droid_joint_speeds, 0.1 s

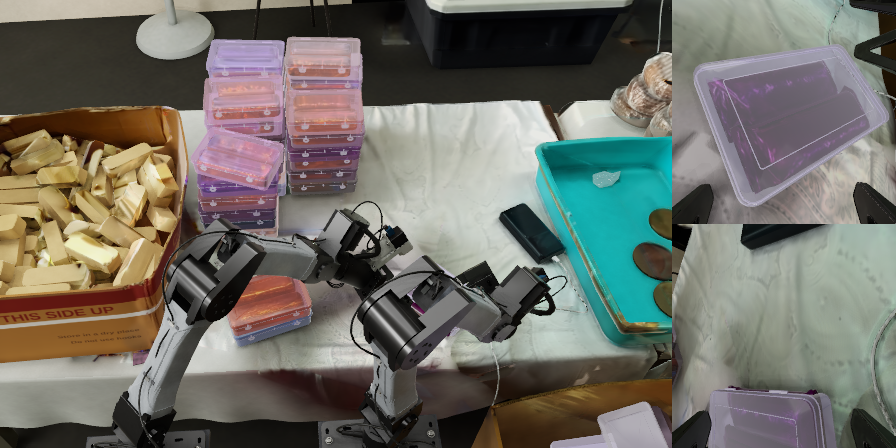R joints -58 86 33 2 -35 20, 257 -425 71, 76 -12 -64, -61 -48 -63, 92. L joints -48 128 81 1 33 4, 291 -266 45, -2 -79 -61, -91 -24 34, 92. Camera -433 -86 1138, 63 -5 -77, -7 -100 1

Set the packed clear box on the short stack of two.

[-0.01, -0.01, -0.01, 0.02, -0.02, -0.04, 0.00, 0.01, 0.00, -0.02, 0.02, 0.00, 0.00, 0.00]
